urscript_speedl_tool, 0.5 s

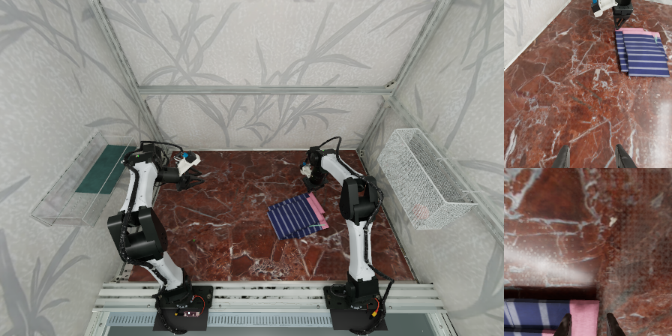R 282 856 556, 0 100 -1, 93 0 37, 26. L -211 647 486, 77 55 32, 40 -2 -92, 35. Camera 887, -1 77 63, 100 1 0

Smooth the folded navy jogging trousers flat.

speedl(in_tool([0.000, -0.001, 0.000, -0.01, 0.00, 0.00]), a=5) # right
rq_move(255) # right
speedl(in_tool([0.000, 0.000, 0.000, 0.00, 0.00, 0.00]), a=5) # left
rq_move(156) # left
